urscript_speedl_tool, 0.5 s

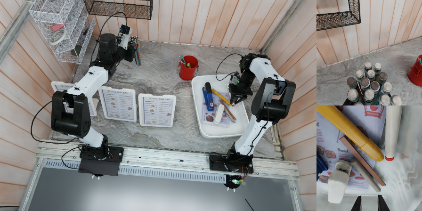R 399 838 455, -9 96 -27, 100 8 -5, 20. L -105 662 658, 48 33 82, 87 -1 -50, 31. Camera 921, 2 89 46, 100 -2 0

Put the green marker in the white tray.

speedl(in_tool([0.063, -0.098, -0.044, -0.01, 0.23, 0.46]), a=5) # right
rq_move(202) # right
speedl(in_tool([0.000, 0.000, 0.000, 0.00, 0.00, 0.00]), a=5) # left
rq_move(255) # left
